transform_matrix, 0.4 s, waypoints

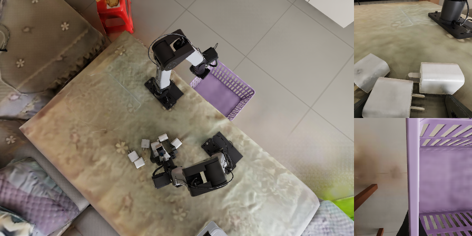R -265 -174 -55, -20 6 -98, -10 99 8, 3. L 190 -17 12, -25 -88 -40, -96 28 0, 92. Camera 128 47 987, -10 -11 -99, -74 67 0
right matrix: -0.974 -0.102 -0.203 -0.265 -0.115 0.992 0.055 -0.174 0.195 0.077 -0.978 -0.055; gripper: 0.003
left matrix: -0.115 -0.960 -0.255 0.190 -0.384 0.280 -0.880 -0.017 0.916 -0.004 -0.401 0.012; gripper: 0.092

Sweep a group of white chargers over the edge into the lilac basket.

right matrix: -0.973 -0.092 -0.211 -0.270 -0.110 0.991 0.074 -0.170 0.203 0.095 -0.975 -0.052; gripper: 0.000
left matrix: -0.174 -0.891 -0.419 0.120 -0.367 0.453 -0.812 -0.044 0.914 0.012 -0.406 0.012
